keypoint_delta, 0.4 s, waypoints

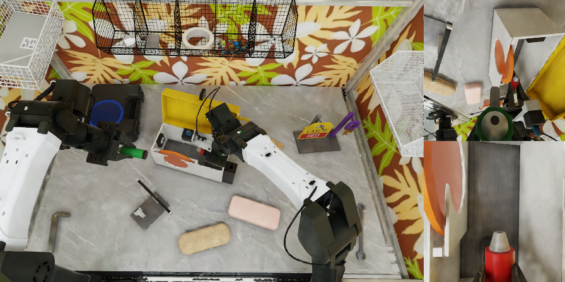R -2 725 332, -38 89 24, 28 -14 95, 25. L -207 594 272, 49 86 13, 19 -25 95, 24. Camera 834, 1 89 46, 100 -1 0

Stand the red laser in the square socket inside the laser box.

R502506500505497524491503477 L500500500495506477505494523
